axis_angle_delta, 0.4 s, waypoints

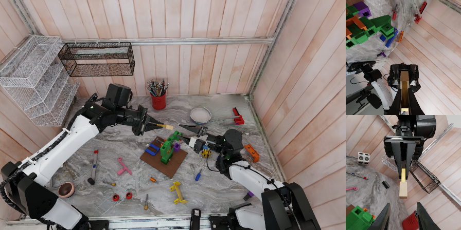R 279 -93 276, 34 93 13, 64 -33 70, 36. L 295 -13 299, 10 -86 -50, 64 -33 69, 8. Camera -115 -55 858, 63 -1 -77, -3 -100 -1

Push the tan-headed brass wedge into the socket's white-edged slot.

right position: 0.2 0.1 -0.1; rotation: 0.23 0.88 -0.42 0.6; gripper: 3.6
left position: 0.2 0.0 -0.4; rotation: 0.81 -0.04 0.59 0.7; gripper: 0.0
